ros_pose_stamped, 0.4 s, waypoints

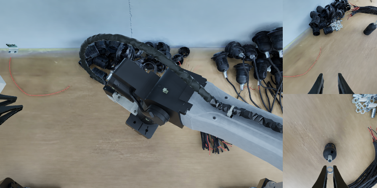R 202 -7 121, 9 19 -98, 85 -53 -3, 13. L 224 298 169, 49 -59 -64, -77 -64 1, 26. Camera 54 -5 687, 35 0 -93, 0 -100 0
right_pose: {position: {x: 0.2018, y: -0.0069, z: 0.1206}, orientation: {x: -0.871, y: -0.480, z: -0.086, w: 0.063}}
right_gripper: {position: 0.0126}
left_pose: {position: {x: 0.2240, y: 0.2977, z: 0.1692}, orientation: {x: 0.822, y: -0.383, z: 0.381, w: 0.181}}
left_gripper: {position: 0.0261}

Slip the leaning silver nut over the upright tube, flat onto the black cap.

right_pose: {position: {x: 0.1982, y: -0.0066, z: 0.1139}, orientation: {x: -0.868, y: -0.486, z: -0.080, w: 0.063}}
right_gripper: {position: 0.0079}
left_pose: {position: {x: 0.2239, y: 0.2977, z: 0.1692}, orientation: {x: 0.822, y: -0.383, z: 0.380, w: 0.182}}
left_gripper: {position: 0.0256}
